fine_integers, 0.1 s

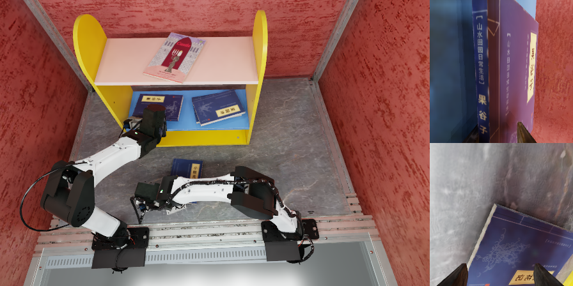R 136 110 56, 32 9 -94, 90 28 33, 60. L 428 167 167, 84 8 -53, 54 -5 84, 31. Camera -125 -50 919, 49 0 -87, -4 -100 -2
13576,11020,5558,17211,23453,3876,6043,42842,16666,16707,16419,16301,9860,3140

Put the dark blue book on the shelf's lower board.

13581,11036,5537,17210,23453,3871,6127,38444,17327,16946,16475,15869,10083,3184
